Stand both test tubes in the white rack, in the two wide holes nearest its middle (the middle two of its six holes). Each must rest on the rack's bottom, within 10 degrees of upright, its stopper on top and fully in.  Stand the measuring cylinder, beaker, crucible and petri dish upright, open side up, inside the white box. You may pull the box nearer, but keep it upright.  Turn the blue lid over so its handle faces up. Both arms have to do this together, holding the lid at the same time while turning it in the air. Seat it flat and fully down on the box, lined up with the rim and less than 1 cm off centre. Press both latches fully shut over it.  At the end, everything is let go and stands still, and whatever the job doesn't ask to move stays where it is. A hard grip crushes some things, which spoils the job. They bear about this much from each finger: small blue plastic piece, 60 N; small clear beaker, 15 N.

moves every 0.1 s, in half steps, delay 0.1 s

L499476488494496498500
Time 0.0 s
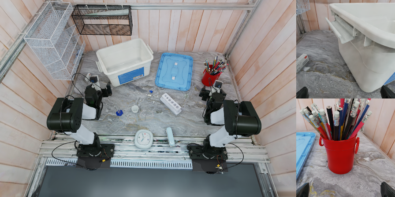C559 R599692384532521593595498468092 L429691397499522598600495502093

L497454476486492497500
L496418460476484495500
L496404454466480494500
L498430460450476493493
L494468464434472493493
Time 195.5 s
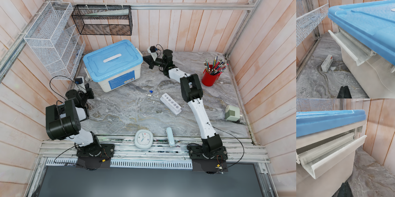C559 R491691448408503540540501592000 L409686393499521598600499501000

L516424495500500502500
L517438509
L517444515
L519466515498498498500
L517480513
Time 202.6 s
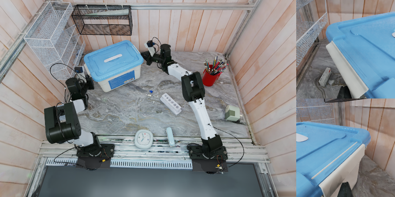C559 R487677446410507544544505590000 L412678403498525597600499502000

R474422465514496505500 L523450513512502501500
R472432463512494505500 L521450513512504501500
R472432463512492505500 L521450513512506501500
R472434463512490505500 L523450513512506501500
R472434463512490505500 L525450513512508501500
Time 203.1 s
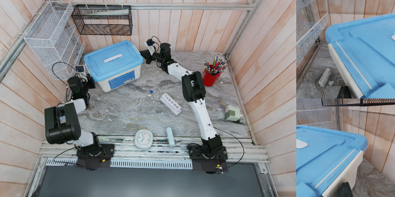C559 R487676446412507546547504588000 L412678404496525597600500505000

R470434462514488505500 L525450515514508501500
R470434462514488505500 L527450515514510501500
R468434462514488507500 L527450515514510499500
R468434462514488507500 L520456505512512499500
R468434460514488507500 L516462495512516499500
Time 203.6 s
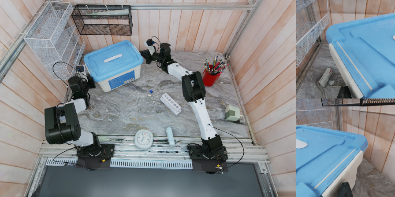C559 R487676446412507547547504588000 L412678404494526597600500506000

R480434463514486505500 L503466486510516501500
R492434466514484505500 L495468474510516501500
R509434474512484505500 L486474471508512504500
R523436479512484505500 L484482471506510504500
R533436484512486503500 L493484480504510504500
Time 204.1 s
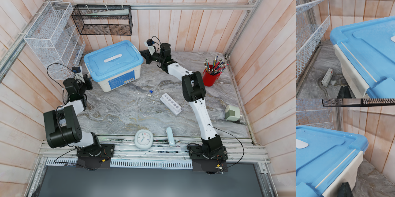C559 R487676445411507545545504589000 L409676401498523597600499502000

R540438492510488503500 L499484486504510504500
R536438494510492503500 L506476494508508504500
R534442498510494503500 L506472500512504505500
R520460497510496501500 L506472502512504505500
R506480496510498501500 L504472502512504505500
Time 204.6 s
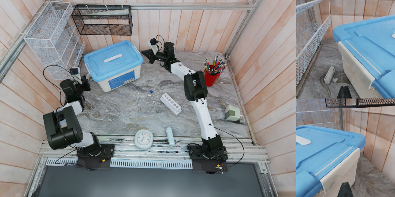C559 R492676446409506541541505591000 L407676399500523597600498501000

R502478494510498501500 L504472502510502505500
R504478496510498501500 L504476502510502505500
R508480496510498501500 L504476502508502504500
R508480496508500502500 L504476502508502504500
R506480496508498502500 L504478500508502504500
